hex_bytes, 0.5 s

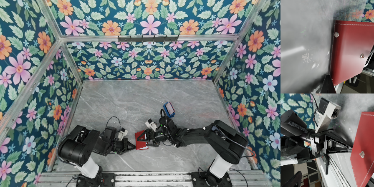R 6 817 296, -91 40 -13, 40 92 6, 91. L -49 897 288, 85 52 9, 51 -86 9, 0. Camera 907, -1 78 62, 100 1 0

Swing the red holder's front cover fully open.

80C65CA6670380E7F70A48067736D07F27E37EBFFF
